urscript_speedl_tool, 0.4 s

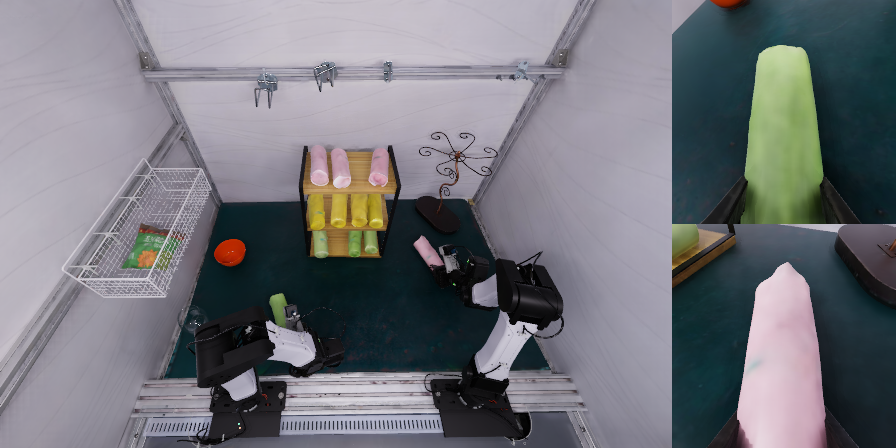R 368 873 548, -33 50 80, 93 2 37, 45. L -160 862 314, -45 54 72, 89 23 39, 42. Camera 892, -1 76 65, 100 1 0

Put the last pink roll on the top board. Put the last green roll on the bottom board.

speedl(in_tool([0.007, -0.001, -0.004, -0.01, 0.00, -0.01]), a=5) # right
rq_move(255) # right
speedl(in_tool([0.006, 0.000, -0.005, 0.00, 0.00, 0.00]), a=5) # left
rq_move(255) # left
